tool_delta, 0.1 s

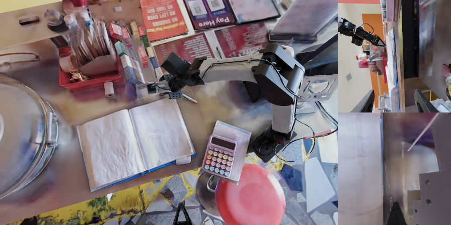R -37 741 315, -55 84 -5, -28 -13 95, 0. L 37 733 -130, -4 19 98, -2 98 -19, 58. Camera 910, -1 95 30, 100 1 0

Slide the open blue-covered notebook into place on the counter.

R494491512502504499500 L498497500500499499501
